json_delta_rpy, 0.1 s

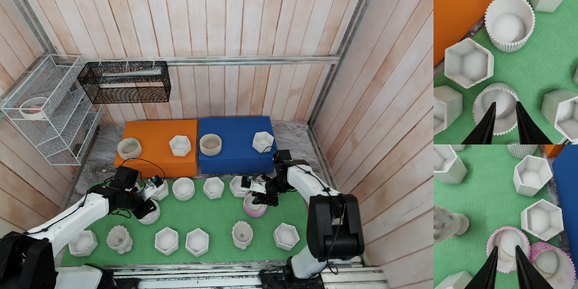R 275 -210 81, 5 53 -85, 99 -12 -1, 30. L 265 188 71, 28 -32 -91, -73 -69 2, 30. Camera -120 -64 885, 64 -1 -77, -3 -100 -1

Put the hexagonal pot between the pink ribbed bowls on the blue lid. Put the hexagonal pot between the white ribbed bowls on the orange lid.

{"right": {"position": {"x": 5.1, "y": 2.5, "z": 0.1}, "grip": 0.34}, "left": {"position": {"x": 6.0, "y": -1.4, "z": 0.3}, "rotation": {"roll": 0.2, "pitch": 0.0, "yaw": -0.4}}}
